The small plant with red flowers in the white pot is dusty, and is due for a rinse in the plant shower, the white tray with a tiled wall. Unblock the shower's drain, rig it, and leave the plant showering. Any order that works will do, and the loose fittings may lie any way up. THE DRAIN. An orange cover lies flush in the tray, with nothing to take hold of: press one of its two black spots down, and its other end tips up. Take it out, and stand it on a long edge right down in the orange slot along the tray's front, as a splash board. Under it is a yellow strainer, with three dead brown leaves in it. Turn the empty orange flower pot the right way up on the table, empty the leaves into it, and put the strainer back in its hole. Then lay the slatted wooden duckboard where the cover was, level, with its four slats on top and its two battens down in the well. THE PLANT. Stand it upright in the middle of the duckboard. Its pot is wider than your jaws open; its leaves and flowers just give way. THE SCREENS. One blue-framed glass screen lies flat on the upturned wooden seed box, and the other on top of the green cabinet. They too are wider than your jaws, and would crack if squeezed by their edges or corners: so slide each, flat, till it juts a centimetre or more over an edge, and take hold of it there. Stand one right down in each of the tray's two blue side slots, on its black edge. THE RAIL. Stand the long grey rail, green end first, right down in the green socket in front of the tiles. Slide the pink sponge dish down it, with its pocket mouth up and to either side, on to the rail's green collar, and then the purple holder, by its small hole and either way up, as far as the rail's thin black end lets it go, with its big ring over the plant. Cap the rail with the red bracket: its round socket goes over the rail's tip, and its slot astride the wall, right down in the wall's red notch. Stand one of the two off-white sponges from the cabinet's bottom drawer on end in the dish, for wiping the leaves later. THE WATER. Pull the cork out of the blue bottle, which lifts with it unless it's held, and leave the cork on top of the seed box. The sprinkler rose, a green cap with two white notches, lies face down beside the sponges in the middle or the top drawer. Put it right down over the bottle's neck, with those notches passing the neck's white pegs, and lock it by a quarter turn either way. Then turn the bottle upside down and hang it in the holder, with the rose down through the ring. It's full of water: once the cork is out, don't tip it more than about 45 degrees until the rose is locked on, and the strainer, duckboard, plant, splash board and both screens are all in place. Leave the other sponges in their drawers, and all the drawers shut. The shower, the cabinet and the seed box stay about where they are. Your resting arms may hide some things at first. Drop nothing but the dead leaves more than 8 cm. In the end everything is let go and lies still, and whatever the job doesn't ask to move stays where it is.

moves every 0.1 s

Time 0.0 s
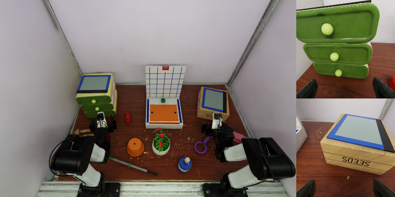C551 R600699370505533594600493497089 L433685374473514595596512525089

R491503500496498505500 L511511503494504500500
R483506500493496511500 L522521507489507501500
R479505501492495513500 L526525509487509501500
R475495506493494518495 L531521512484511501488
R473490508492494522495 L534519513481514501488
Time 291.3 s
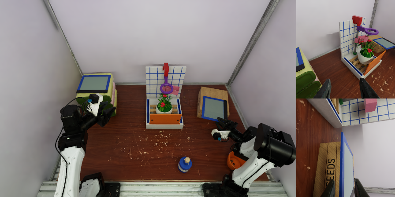C551 R599689369449520584503403524029 L458640361559522578580503439046

R500501514501502500500
R499502514
R499502513
R500500511
R502498509
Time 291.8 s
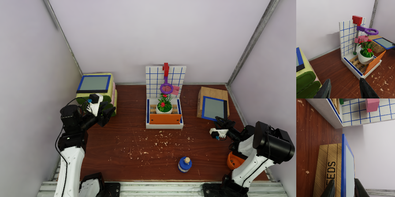C551 R598690371449520584503403525029 L458640361559522578580503439046

R503498508
R503498508
R503499507
R502499507
R502499506
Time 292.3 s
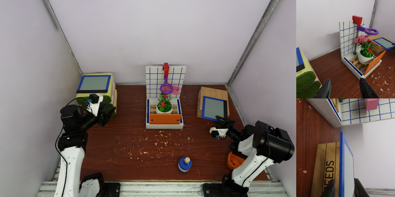C551 R598690373450519585503403524029 L458640361559522578580503439046

R501499504
R501499502
hold
hold
hold
R499499499499499501496
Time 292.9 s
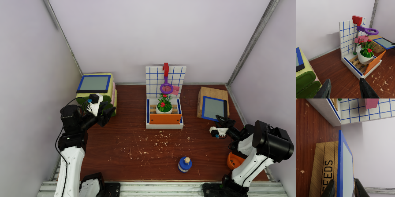C551 R599690373451519585503403523028 L458640361559522578580503439046

R499496499498499501500
R499493499498499501491
R499489498498499501493
R499485498499499501491
R499485498500499500494
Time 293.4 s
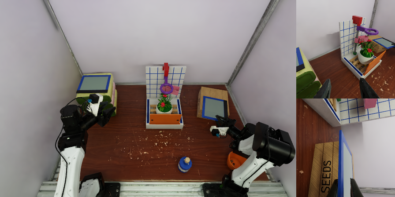C551 R599688374451520585505403526015 L458640361559522578580503439046

R499485499500499500492
R499485499500499500495
R500482500502499499490
R500481500502499499493
R499490498
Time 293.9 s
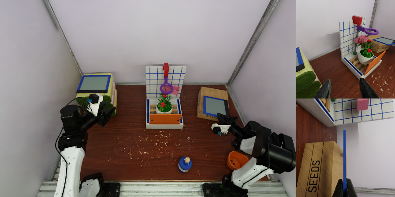C551 R599681374451518585503403522004 L458640361559522578580503439046

R499498497497500502500
R499498498
R499498498
R499498498
R499498498
